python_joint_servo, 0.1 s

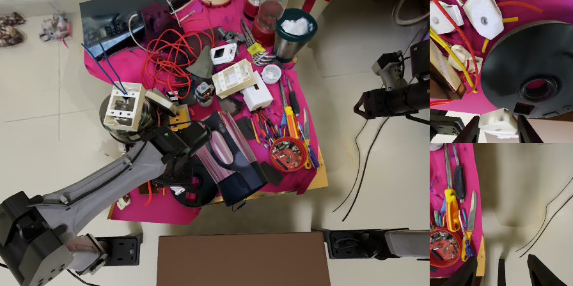R joints 4 95 92 -69 1 -1, 367 -365 189, 29 2 -96, 8 -100 0, 59. L joints -46 105 78 -73 6 -47, 193 169 74, -18 6 -98, 1 -100 -7, 43. Camera 113 63 730, 29 -2 -96, -3 -100 1
right.servo_j([0.064, 1.664, 1.601, -1.197, 0.009, -0.025])
right.gripper.move(0.059)
left.servo_j([-0.810, 1.836, 1.367, -1.268, 0.105, -0.814])
left.gripper.move(0.043)

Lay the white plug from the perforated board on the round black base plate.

right.gripper.move(0.060)
left.servo_j([-0.850, 1.861, 1.323, -1.232, 0.165, -0.925])
left.gripper.move(0.037)
